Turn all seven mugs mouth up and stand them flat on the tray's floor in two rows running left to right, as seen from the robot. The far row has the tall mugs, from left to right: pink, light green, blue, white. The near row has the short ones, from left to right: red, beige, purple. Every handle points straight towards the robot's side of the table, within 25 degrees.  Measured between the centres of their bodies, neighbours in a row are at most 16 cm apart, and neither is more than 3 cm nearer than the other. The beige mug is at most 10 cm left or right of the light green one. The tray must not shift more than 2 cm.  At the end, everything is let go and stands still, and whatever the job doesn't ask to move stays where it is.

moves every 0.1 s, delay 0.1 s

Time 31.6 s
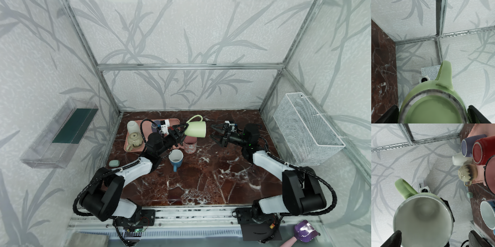C550 R533662371410507542499598481065 L504653368576490564501401484069

L499490499505499498490
L500496499
hold
hold
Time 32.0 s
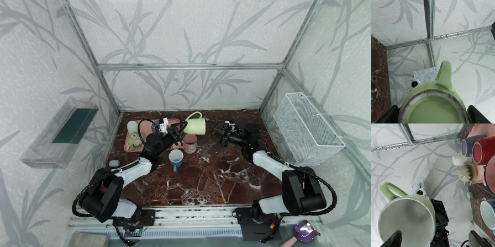C550 R533662371410507542499598481065 L503650368575486564498402480069

hold
hold
hold
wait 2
R491499500
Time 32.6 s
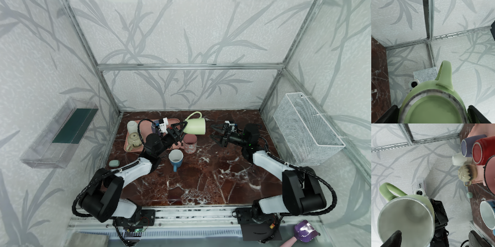C550 R533662371410507542499598481065 L503650368575485564499402479069

R481498500
R471497502
R467497507
R469497513
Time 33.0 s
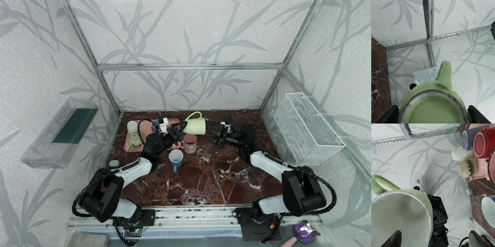C550 R526662368408508539500598481065 L503650368575485564499402479069

R472499517500504500500
R484499517500504501500
R494497515501504501500
R499495513501504502460
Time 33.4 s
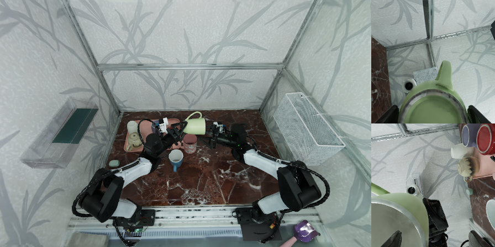C550 R517663369408509539502598480065 L503650368575485564499402479069

R500493511502503502460
R499494510501502502460
R499497508500501501473 L500497501
R499499506499501501483 L500496500
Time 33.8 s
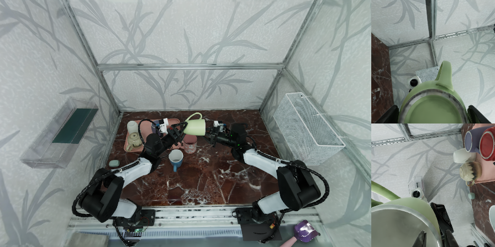C550 R518662370409508541500598480014 L503651368575487564501402479069

R500498505504501499489 L500497501498501497490
R500496505506501499490 L500497501496501496490
R501496505507501499491 L500497501496501496490
R501496504507502499491 L501497500496501496490
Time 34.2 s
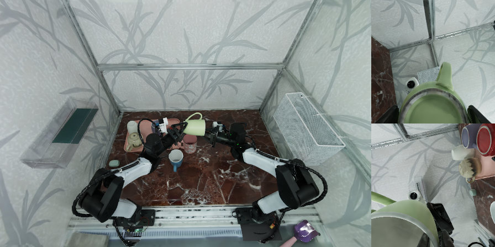C550 R517663371409509540499597476010 L503651368575487565503403476069

R501496503507502499491 L500497500496501496522
R501496502506501499491 L500497500496501496522
R511498502507501497492 L488498500498501497520
R520499499500499498492 L477504499502501504500
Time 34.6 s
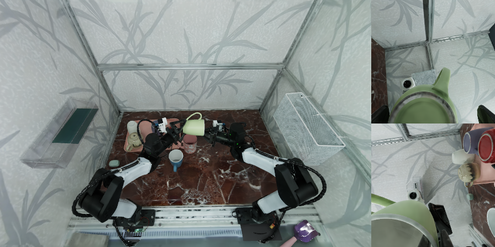C550 R517663372409508541503599486009 L502649369573485566494402484089

R523508495501494489492 L459512504503498514500
R522516491503490480492 L445521510502494523500
R513521484506484471492 L436541521496490537500
R505516476510478467492 L435564531489487549500
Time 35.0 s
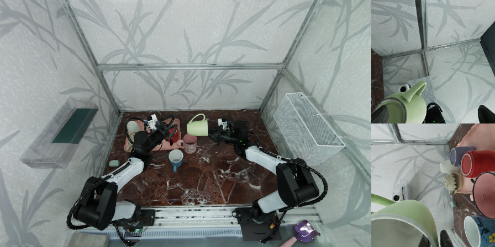C550 R525668376412520544519598493009 L487643372569483570498402479090

R502517472511475464492 L433577538483486556500
R504526470509476462492 L430585536480486558500
R505536470506478460492 L427592535477486559500
R507542469505480459492 L423598533475485560500
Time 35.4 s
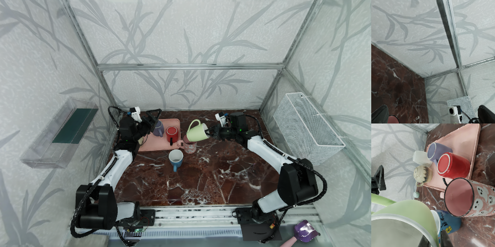C550 R526672375421550535559577525009 L462651389550516585543410491090

R509540470505481459492 L419597531474484560500
R511534473507482460492 L416590528475484560500
R511529477508484461492 L413584526475484560500
R512527480509486462492 L411579525475484560500
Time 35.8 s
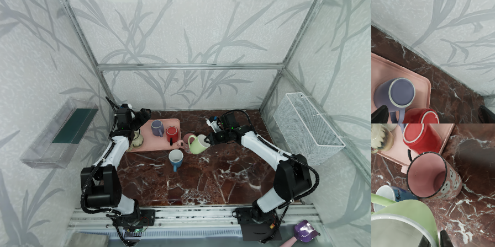C550 R527683370440574530577543547008 L442667402521542588573433515090

R512524482508489465492 L415572521475485556500
R512521484508491469492 L421566517475487553500
R511512488503497480492 L444552504478493540500
R509506490499502491492 L466539495480498529500
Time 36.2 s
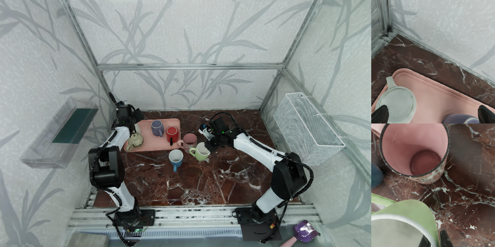C550 R528691367468588536574499568008 L416683415478554581588475540090

R507503490494506498492 L483529489483502519500
R504503488492507502492 L490526490485504515500
R502502487491507504492 L494530489484505512500
R500502486491508504492 L495533488484506511500
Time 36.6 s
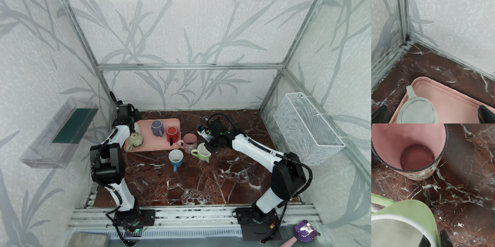C550 R529691367473588538572493569008 L412682415471553580588482543090

R499501487492507505492 L497532489485506510500
R499500490493507505492 L498528490486505508500
R499498494495506505492 L499521491489504506500
R498497496497505504492 L499514493493504505500
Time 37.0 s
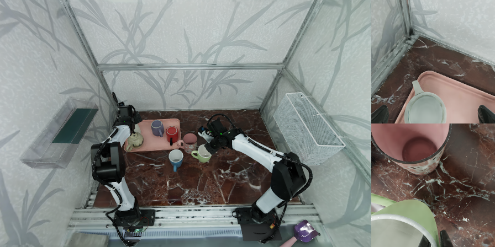C550 R530693365473590534574497567008 L412688413470558576590491543090

R498497498499503503492 L500507496496503503500
R499496500 L500503498
R500496501
R500496501 L501498501
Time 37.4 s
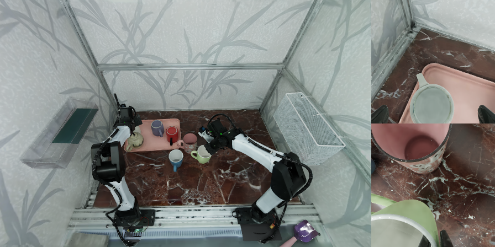C550 R530693364472590532577501564008 L411691411470561573591497540090

R500496501 L501497501
R500497501 L501498501
R500497501 L501498501
L501498501
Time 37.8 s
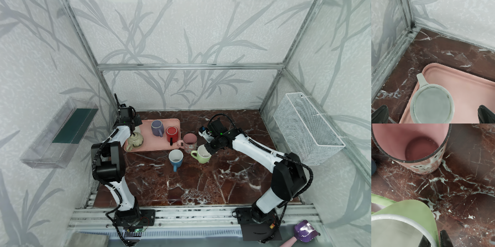C550 R530692364471590533577501564008 L411691411470561573592497540090

L501498501
L501498501
L501498501
R501508499499503498492 L498505505502499500500
R502515497498506497492 L495513510502497501500
R503523497497508496492 L493525511500496502500
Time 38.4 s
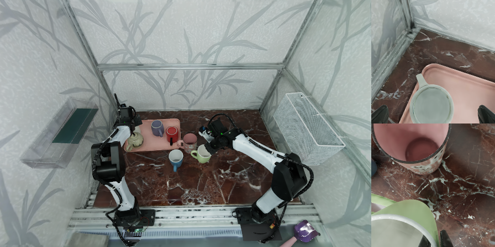C550 R530692364471590533577501563008 L411691412470561574592496540090

R504530496496509495492 L492536511498496502500
R503530498497507496492 L494535506496496501500
R502529501498505497492 L497530503496497500500
R502524502498503497492 L498517502498498500500
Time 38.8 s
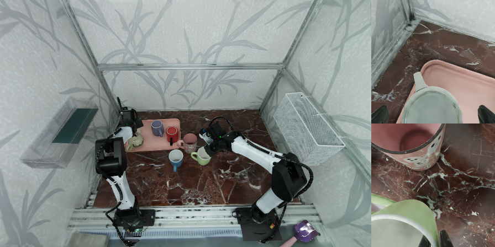C550 R531697363475591534581501559008 L410702414469564570591498542090

R501519503498503497492 L498508502
R501515502498502497492 L498503501
R501514501498502497492 L498502501
R502515500498502497492 L498503500
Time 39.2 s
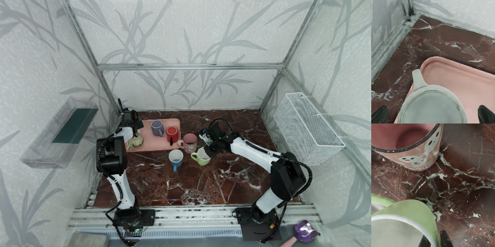C550 R530698363475590534581500558008 L410704415469564570591498542090

R502515500497502497492 L498503500
R502513499497502497492 L499503500
R502509499498501498492 L499503500
R501504499499500499516 L500502500499499500460
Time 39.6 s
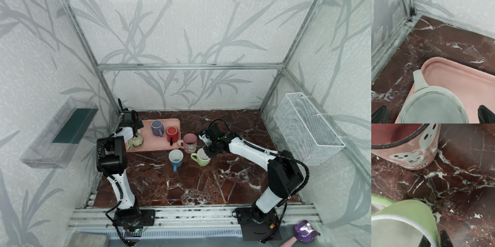C550 R531702363477592533582500557008 L409704415468564570590499543090

R501501499500500499516 L500501500500500500460
R500489499500500500513 L501501500500500500460
R502478497 L500501500500500500460
R501464497505495501500 L499483506503502500460
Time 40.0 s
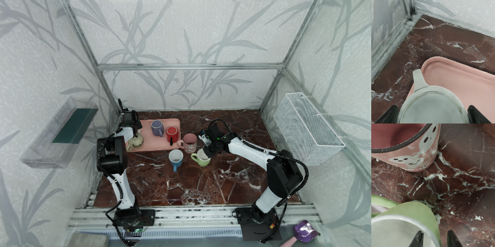C550 R530701364477591534582500557022 L409705415467564570590499543069

R499454497511491503500 L498464512507504501460
R497451495522483507500 L497442513507504501490
R493451496531476510500 L497420514507504501490
R490456498537471512540 L497401514509503501490
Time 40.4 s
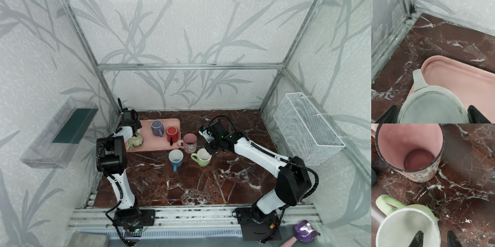C550 R529686363466581547576495564022 L409701415469567568590499543069

R484455503541469513540 L499390512510503501490
R480450507545468514524 L516399497505503493490
R479445509547468516500 L532410483500504486490
R479441508549467516500 L556429467494504474490
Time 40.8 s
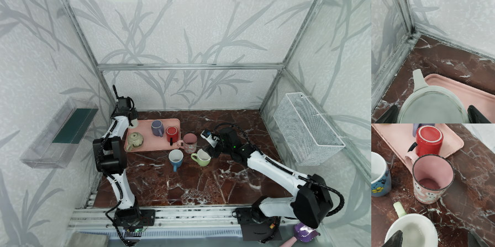C550 R526677362444559558560481578064 L409683419471567569591496542069

R478437506550466517500 L574444455488504465490
R478436501551466517500 L589455448485505459490
R478435497552466518500 L594460444483505455490
R479441494551466517500 L593465442481504454490
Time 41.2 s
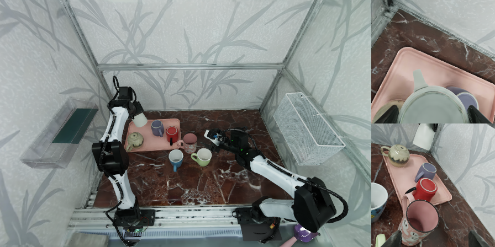C550 R521662364420521556543456579065 L428670410495581559587475542069

R481444492551466516500 L590467441479504453490
R485447489548469515500 L591468440478503452490
R488445487546471515500 L593469440476504451490
R494453486535480511500 L594468438474504451490
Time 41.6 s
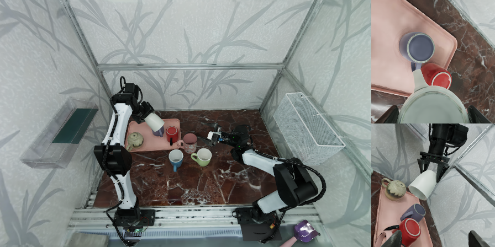C550 R515650365405485525529429564065 L456664394534586538570450551069

R499468486523488507500 L595461437475504450490
R503484489511494503500 L587459439477503453490
R502493496505498501500 L579454441479502455490
R502498502 L555451460489501465490
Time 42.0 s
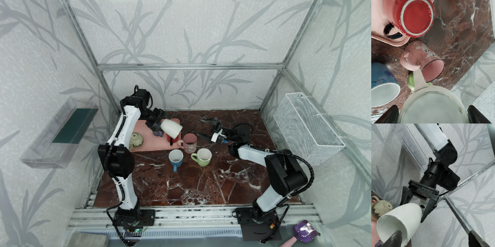C550 R514642360404474511527419551065 L480663379565575514550445567069

R502501505 L534452475497501474490
R502501506 L519456486502502482490
R501502505 L512463488504502487490
R500503504 L510466487503503488490
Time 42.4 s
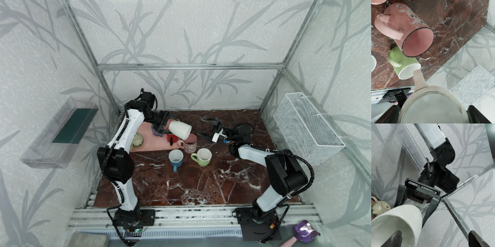C550 R515641361404474510528418550065 L487659376573567512541443571069

R499504503 L509466486504504489490
R499504503 L509469486503504490490
R500503502 L507475489503504492490
R500502502 L505485493501503494490
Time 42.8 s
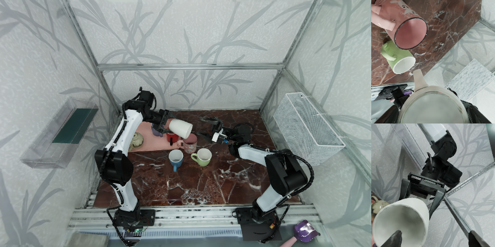C550 R515642361404475511527419551065 L488654374577563513539438569069

L504493497500502496490
L502497499
hold
hold
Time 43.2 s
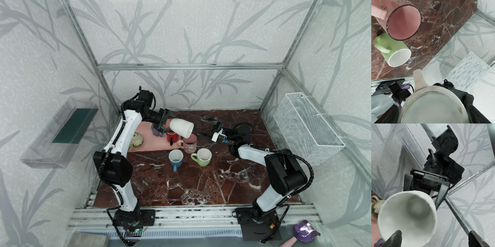C550 R515642361404475511527419552065 L489651372580559512537437568069

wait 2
L499502501
L499502501
R492498502 L499502501
R484496505 L499502501
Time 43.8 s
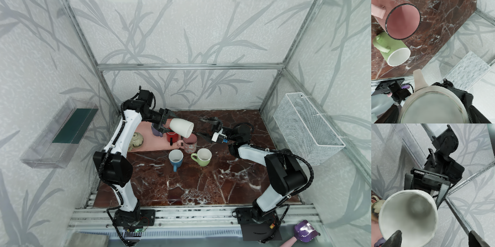C550 R515642362404475511527419552065 L489650372580559512537436568069

R473495508 L499502501
R466495509
R467496510
R472497511
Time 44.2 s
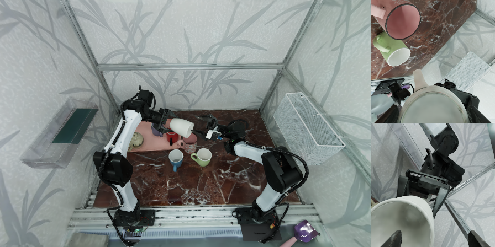C550 R507640364404474510528419551065 L489650372580559512537436568069

R483500508
R491502504
R496503501500502499460
R497501499500501500460
